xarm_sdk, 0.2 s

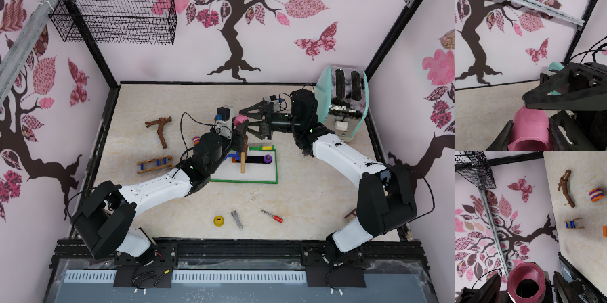R 363 -13 261, 24 95 -20, -20 -15 -97, 56. L 354 0 260, 86 -51 -8, -48 -85 23, 35. Camera -120 42 918, 49 0 -87, 0 -100 0
right.set_servo_cartesian([363.0, -13.1, 260.5, -101.4, 9.2, -16.0])
right.set_gripper_position(515)
left.set_servo_cartesian([354.5, 0.2, 259.8, 109.1, -76.1, 40.6])
left.set_gripper_position(317)

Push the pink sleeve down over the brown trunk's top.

right.set_servo_cartesian([363.1, -13.0, 260.6, -101.4, 9.2, -16.0])
right.set_gripper_position(138)
left.set_servo_cartesian([354.5, 0.2, 259.9, 109.1, -76.1, 40.6])
left.set_gripper_position(0)
